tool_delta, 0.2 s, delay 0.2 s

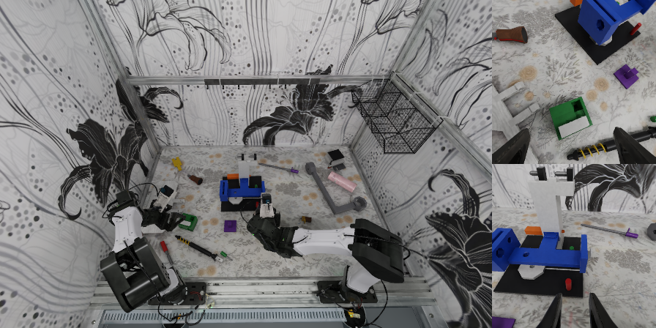R 66 755 409, -8 35 93, 100 0 8, 29. L -287 763 385, 51 71 48, 78 -15 -60, 83. Camera 895, 0 77 64, 100 1 0

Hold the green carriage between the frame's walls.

R500500500500500500499 L449516513526488483501
